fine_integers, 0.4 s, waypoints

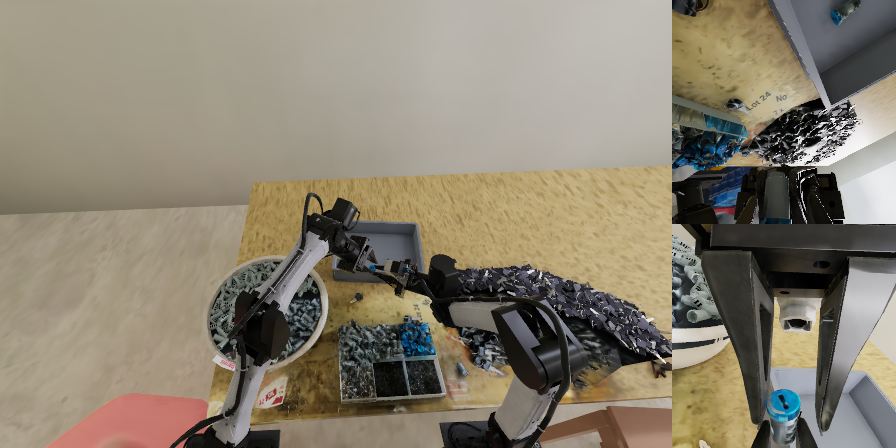R 403 -66 163, 45 88 -13, 85 -38 37, 13. L 407 -51 182, -1 -65 -76, 81 -45 37, 26. Camera -59 49 896, 66 0 -75, -3 -100 -2
40331,-6611,16349,-15275,-13959,-17036,1284,40708,-5062,18162,22123,11312,-4256,2580

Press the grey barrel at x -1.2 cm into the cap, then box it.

41551,-7275,15167,-16090,-13245,-16529,798,39347,-489,22706,22159,11173,-4130,2492
